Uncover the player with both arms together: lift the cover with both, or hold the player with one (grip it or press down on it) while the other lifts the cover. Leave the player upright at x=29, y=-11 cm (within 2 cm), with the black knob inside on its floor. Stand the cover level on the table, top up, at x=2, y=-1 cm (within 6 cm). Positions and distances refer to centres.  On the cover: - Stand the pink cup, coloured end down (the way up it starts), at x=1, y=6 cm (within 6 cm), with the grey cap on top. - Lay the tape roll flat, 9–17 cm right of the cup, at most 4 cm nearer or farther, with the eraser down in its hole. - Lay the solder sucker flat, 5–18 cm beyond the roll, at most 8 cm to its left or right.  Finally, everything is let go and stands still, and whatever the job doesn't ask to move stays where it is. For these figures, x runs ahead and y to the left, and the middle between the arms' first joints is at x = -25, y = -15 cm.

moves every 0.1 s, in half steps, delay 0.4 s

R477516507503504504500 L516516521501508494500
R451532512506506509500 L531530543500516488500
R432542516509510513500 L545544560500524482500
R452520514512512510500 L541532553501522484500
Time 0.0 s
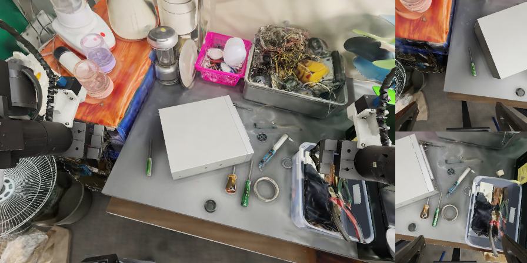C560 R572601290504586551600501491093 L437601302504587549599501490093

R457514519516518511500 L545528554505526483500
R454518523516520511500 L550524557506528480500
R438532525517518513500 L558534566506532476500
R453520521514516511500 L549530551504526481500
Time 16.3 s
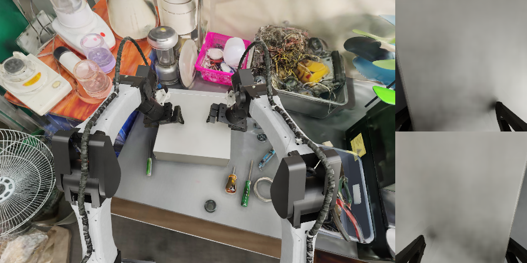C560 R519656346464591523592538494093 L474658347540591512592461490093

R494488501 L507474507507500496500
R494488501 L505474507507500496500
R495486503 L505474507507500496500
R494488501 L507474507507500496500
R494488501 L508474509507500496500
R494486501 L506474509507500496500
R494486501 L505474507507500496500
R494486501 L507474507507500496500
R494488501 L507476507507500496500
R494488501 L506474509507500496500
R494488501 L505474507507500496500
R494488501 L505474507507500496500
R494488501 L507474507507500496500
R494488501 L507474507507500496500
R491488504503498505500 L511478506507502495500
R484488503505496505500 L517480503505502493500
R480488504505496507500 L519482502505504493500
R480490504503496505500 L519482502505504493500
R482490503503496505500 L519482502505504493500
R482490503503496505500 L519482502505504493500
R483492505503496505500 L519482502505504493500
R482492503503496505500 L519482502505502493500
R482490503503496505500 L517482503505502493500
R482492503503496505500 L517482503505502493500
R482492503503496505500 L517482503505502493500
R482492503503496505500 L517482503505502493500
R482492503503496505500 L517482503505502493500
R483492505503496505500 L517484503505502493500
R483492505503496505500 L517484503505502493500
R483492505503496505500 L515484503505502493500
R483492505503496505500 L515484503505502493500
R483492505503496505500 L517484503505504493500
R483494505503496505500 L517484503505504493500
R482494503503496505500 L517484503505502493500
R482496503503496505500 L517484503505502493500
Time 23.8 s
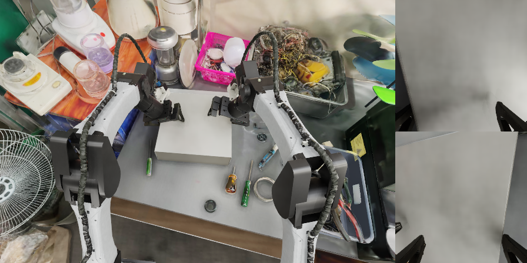C560 R519649348463589527592540494094 L475655347542590512591459490093

R398426510522474540500 L601412496513520453500
R413450503515478534500 L586434491506516460500
R428474496505482527500 L571456486502514469500
R443496489498486519500 L557478481495510476500
R458520482490490512500 L542500475491508485500
R481536477483494505500 L521512482491504494500
R505554473475500499500 L500526488490500502500
R507556472475500499500 L498528488491500504500
R530572468468504492500 L476542492488496513500
R554590463460508485500 L453556499488492523500
R556590462460508485500 L451558500488490523500
R555596459462508485500 L452556495488492523500
R553598457467508486500 L451556491488492521500
R546590462471508485500 L455556490488492521500
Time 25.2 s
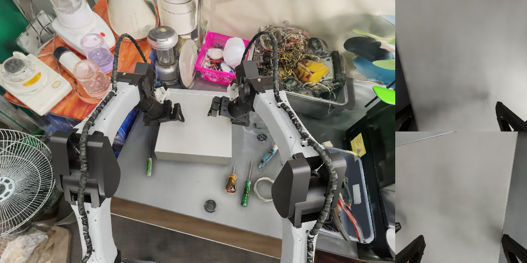C560 R519650348463589526592539494094 L475655347542590512591459490093

R542584467473508485500 L459556490488492521500
R520560480480504492500 L480542492489494514500
R507552484483502497500 L496534491489498508500
R495550487484500501500 L508528490489500504500
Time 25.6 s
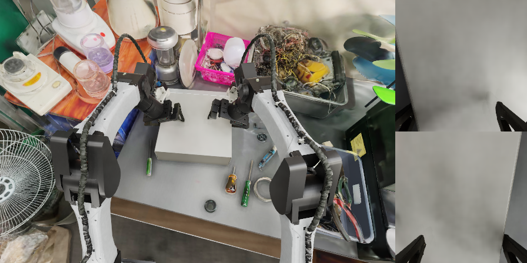C560 R519653345463591520592539492093 L475656348542590512591459491093

R487546488484498503500 L518524488488502502500
R480544490485498507500 L526520489489502498500
R478542490487498507500 L526520489489504498500
R483528497491498506500 L520508498494502499500
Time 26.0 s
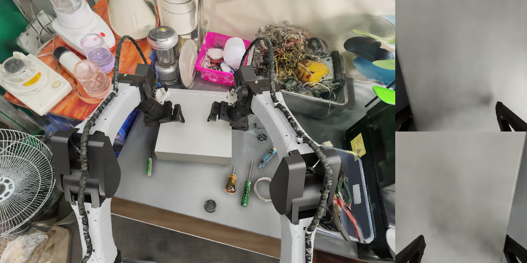C560 R519654345463591519592539492093 L475657347541590512591460491093

R488512502495498503500 L511498506498502502500
R488512502495498503500 L511498506
R488514502495498503500 L513500504
R488524500495498503500 L513506504
R487528498493498504500 L513508502
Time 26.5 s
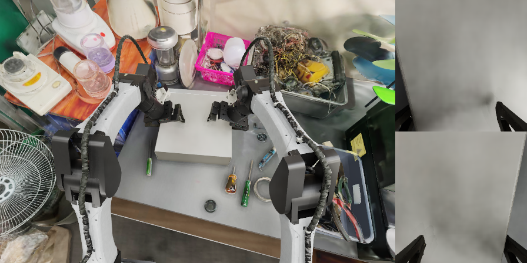C560 R519654345463591518592539491093 L475656347541591511591460492093

R487528498493498504500 L513508502
R487528498493498504500 L513508502
R487530498493498504500 L513508502
R487530498493498504500 L513508502
